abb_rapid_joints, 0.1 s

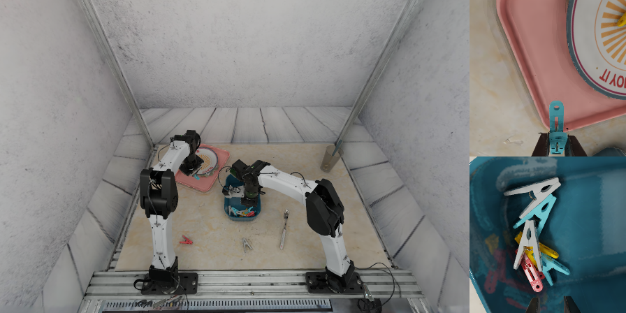R joints 47 121 101 -65 -1 -35, 292 6 91, 5 8 -100, 99 -16 3, 20. L joints -7 123 109 -68 -4 -57, 442 263 112, 14 4 -99, 76 -64 8, 11. Camera -139 59 879, 67 0 -74, 0 -100 -1
T_ROB_R: MoveAbsJ [46.7,120.6,100.8,-65.4,-1.1,-35.0], vmax, fine, tool0;
T_ROB_R: g_MoveTo 20.1;
T_ROB_L: MoveAbsJ [-6.8,123.3,108.5,-68.3,-3.7,-56.6], vmax, fine, tool0;
T_ROB_L: g_MoveTo 11.5;

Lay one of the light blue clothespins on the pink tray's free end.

T_ROB_R: MoveAbsJ [47.3,122.9,98.6,-63.0,-2.0,-35.8], vmax, fine, tool0;
T_ROB_R: g_MoveTo 19.0;
T_ROB_L: MoveAbsJ [-2.2,127.3,114.2,-67.5,-3.8,-48.4], vmax, fine, tool0;
T_ROB_L: g_MoveTo 8.4;
